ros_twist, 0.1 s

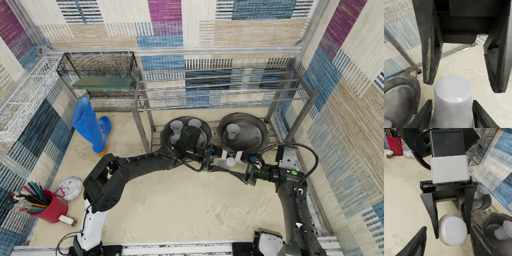R 253 -215 217, 46 82 -34, 88 -40 25, 59. L 279 -200 179, -19 -94 -28, -92 27 -27, 51. Camera -111 -64 885, 63 0 -78, -2 -100 -1

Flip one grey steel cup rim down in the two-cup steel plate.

right_twist: {linear: {x: 0.007, y: 0.023, z: 0.013}, angular: {x: 0.02, y: -0.04, z: -0.03}}
right_gripper: {position: 0.058}
left_twist: {linear: {x: 0.000, y: 0.000, z: 0.000}, angular: {x: 0.00, y: 0.00, z: 0.00}}
left_gripper: {position: 0.044}
